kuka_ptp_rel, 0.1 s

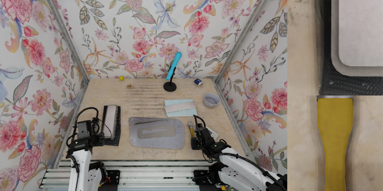R joints 25 51 14 -24 13 22, 199 -252 18, 52 0 -85, -1 -100 0, 39. L joints 14 40 32 -53 6 11, 186 331 106, 50 2 -87, 3 -100 0, 39. Camera -124 67 863, 64 1 -77, 0 -100 -1

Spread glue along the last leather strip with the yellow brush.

R: PTP_REL {A1 0.05, A2 0.03, A3 0.00, A4 0.00, A5 0.00, A6 0.00}
R: GRIP(36.1)
L: PTP_REL {A1 0.19, A2 -0.04, A3 -0.11, A4 0.18, A5 0.16, A6 0.32}
L: GRIP(38.1)
